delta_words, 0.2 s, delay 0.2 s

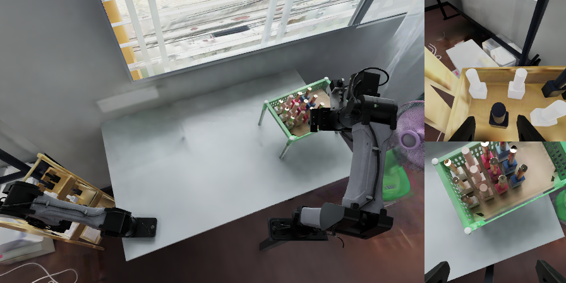R 350 658 418, 0 89 45, 100 1 -1, 92. L -748 1045 233, -82 49 30, 35 1 94, 45. Camera 962, -1 88 47, 100 1 0

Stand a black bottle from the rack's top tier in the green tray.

L left 20 down 25 away 7 tipnear 1 tipright 2 close 1
